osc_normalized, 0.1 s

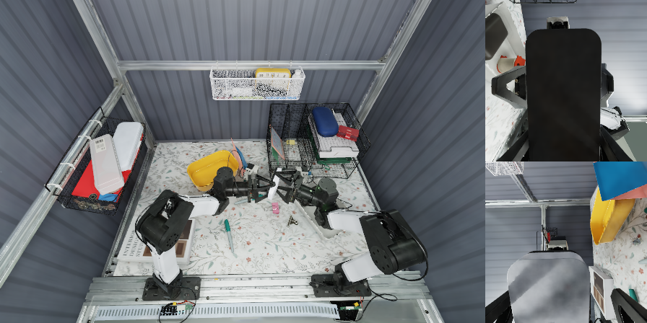R 334 -92 201, 52 86 -3, -4 -1 -100, 89. L 293 -61 212, -1 -100 0, 1 0 100, 59. Camera -123 55 895, 63 -1 -78, -2 -100 0

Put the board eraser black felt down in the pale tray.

[0.003, 0.002, 0.006, 0.002, -0.010, 0.000, -0.05, 0.001, 0.000, -0.002, 0.000, 0.000, 0.000, 0.61]
